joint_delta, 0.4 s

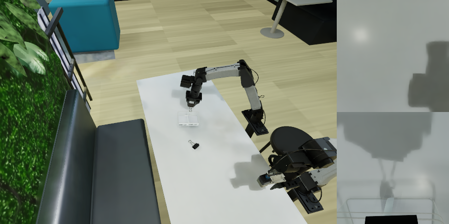R joints -23 120 102 -65 0 86, 400 -398 86, 12 -5 -99, -94 32 -13, 39. L joints -2 74 76 -74 -2 -6, 262 226 204, 30 2 -95, 7 -100 0, 26. Camera 727 422 979, -14 -66 -74, -98 22 -1

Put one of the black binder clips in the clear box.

R563447433525502482494 L500500500500500500499
